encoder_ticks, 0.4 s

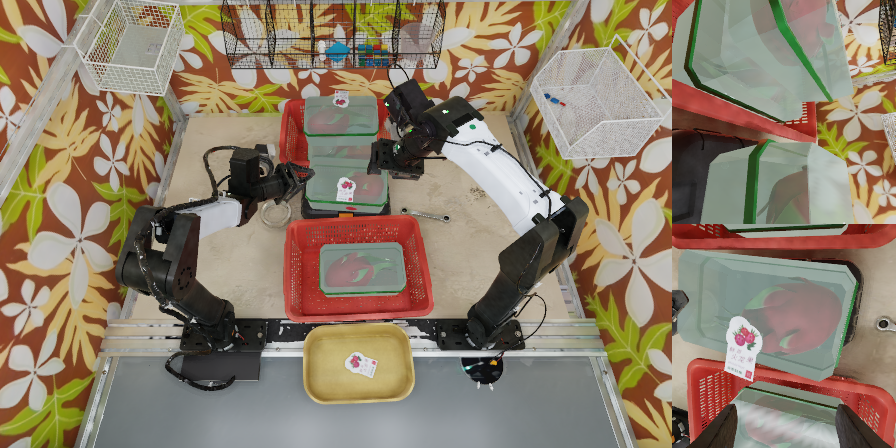R joints 33 97 102 -71 -8 34, 311 -72 245, 26 34 -91, 6 -94 -33, 61. L joints -13 89 41 20 38 -55, 370 111 145, 53 -76 -38, -3 -46 89, 47. Camera -185 27 887, 49 1 -87, 0 -100 -1
2427,3147,3209,1238,1955,2435,61,1896,3055,2512,2271,2479,1426,47

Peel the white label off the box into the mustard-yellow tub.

2542,3251,3286,1189,2158,2551,61,1896,3057,2515,2260,2479,1420,43
